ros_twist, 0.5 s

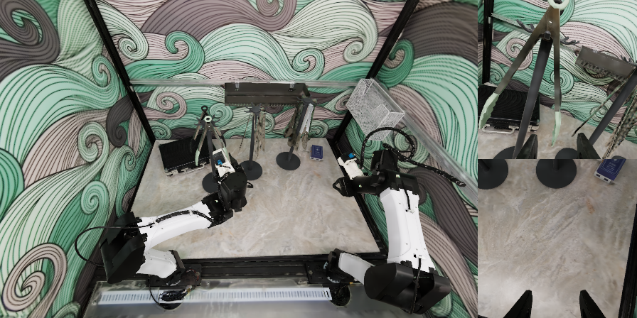R 257 -331 241, 54 16 -83, 27 -96 0, 44. L 317 110 328, 97 24 0, 23 -92 32, 36. Camera -147 74 865, 65 -2 -76, -2 -100 1

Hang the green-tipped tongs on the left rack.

finished: true
